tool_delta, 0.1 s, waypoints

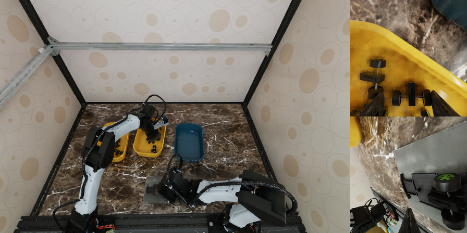R -75 821 244, -71 68 18, 64 73 -25, 0. L -97 837 570, 34 92 22, 51 2 -86, 63. Camera 866, 1 76 65, 100 -2 0

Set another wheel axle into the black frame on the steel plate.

R500499499500500500500 L493505506499498499501
